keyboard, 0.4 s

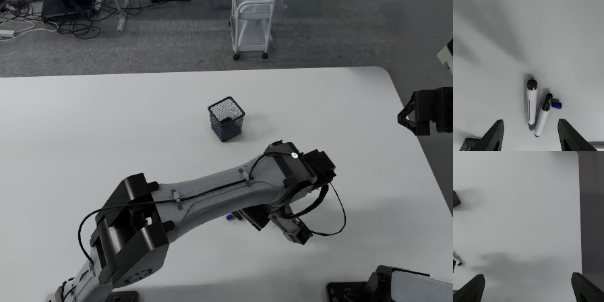R 354 393 287, -4 88 47, 100 1 6, 92. L 69 629 201, -14 98 11, -67 -1 -75, 57. Camera 698, 0 87 49, 100 0 0

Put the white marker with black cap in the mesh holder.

L> d1 f13 k1 x16
